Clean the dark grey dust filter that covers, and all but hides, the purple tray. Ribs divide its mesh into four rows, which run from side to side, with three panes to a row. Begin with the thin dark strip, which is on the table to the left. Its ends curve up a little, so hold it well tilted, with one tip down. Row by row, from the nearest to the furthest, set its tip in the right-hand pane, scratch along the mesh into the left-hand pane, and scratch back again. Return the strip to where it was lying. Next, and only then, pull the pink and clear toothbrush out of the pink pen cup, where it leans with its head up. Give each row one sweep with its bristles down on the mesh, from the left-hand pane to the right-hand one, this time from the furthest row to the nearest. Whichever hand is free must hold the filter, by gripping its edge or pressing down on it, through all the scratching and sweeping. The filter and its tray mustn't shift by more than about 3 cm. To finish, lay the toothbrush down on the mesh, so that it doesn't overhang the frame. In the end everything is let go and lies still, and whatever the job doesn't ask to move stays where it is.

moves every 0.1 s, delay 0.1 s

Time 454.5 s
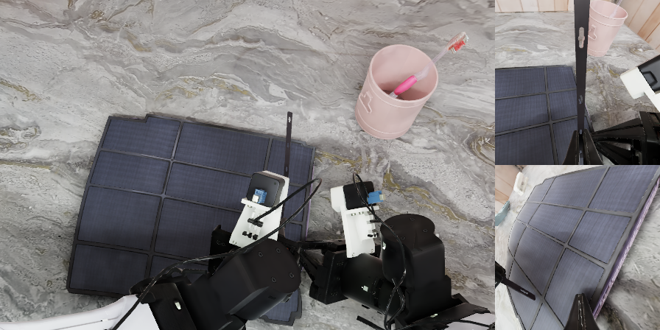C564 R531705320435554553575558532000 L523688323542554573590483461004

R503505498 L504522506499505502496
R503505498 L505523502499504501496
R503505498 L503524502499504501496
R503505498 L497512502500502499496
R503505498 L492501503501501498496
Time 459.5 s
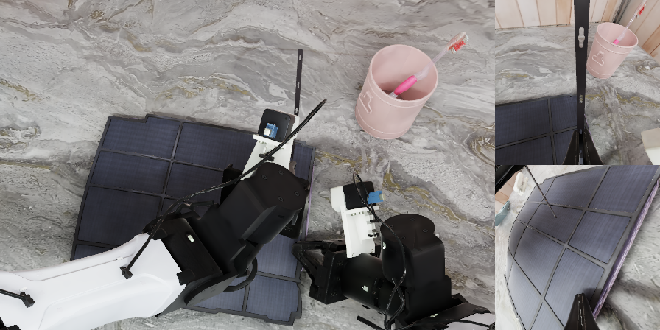C564 R531705320435554553575558532000 L526683339543553573590482460004

R503505498 L501516512498503503496
R503505498 L502511507499503501496
R503505498 L502510503499503501496
R503505498 L501513501499503501496
R503505498 L500516501499503501496
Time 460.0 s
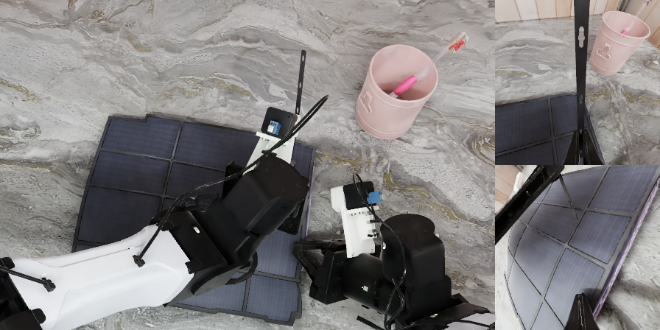C564 R531705320435554553575558532000 L527688342542555572590484460004

R503505498 L500517500499503501496
R503505498 L500516499499503502496
R503505498 L499517498499503502496
R503505498 L498516497499503503496
R503505498 L498515497498503503496
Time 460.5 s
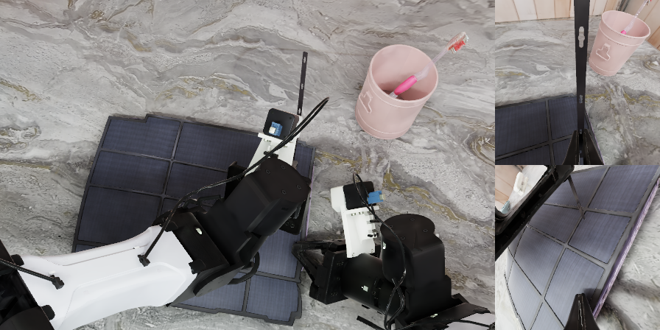C564 R531705320435554553575558532000 L527689342543553573590483459004

R503505498 L497516497498503503496
R503505498 L497516497498503503496
R503505498 L497516497498503503496
R503505498 L497514497498502503496
R503505498 L498509499
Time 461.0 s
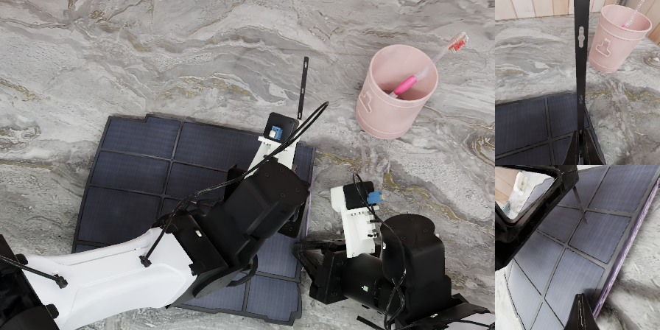C564 R531705320435554553575558532000 L527691342543555572589484458004

R503505498 L499502500
R503505498
R503505498 L499499501
R503505498 L498499501
R503505498
R503505498
